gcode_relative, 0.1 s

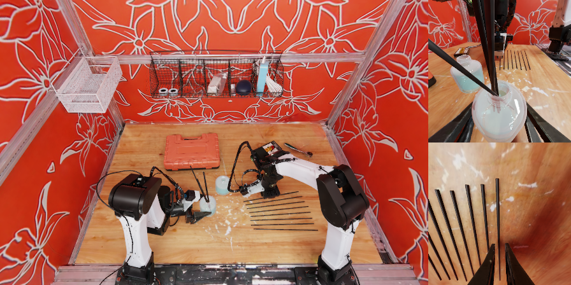R 302 -143 24, -1 -1 -100, 98 17 -1, 16. L 251 102 42, 21 -96 -17, -98 -21 0, 67. Camera -130 69 877, 65 0 -76, 0 -100 0

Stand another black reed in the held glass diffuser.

T1 G91 G1 X-0.3 Y-0.3 Z-1.3 A0.0 B0.0 C0.0 S16.4
T2 G91 G1 X0.0 Y0.0 Z0.0 A0.0 B0.0 C0.0 S59.4
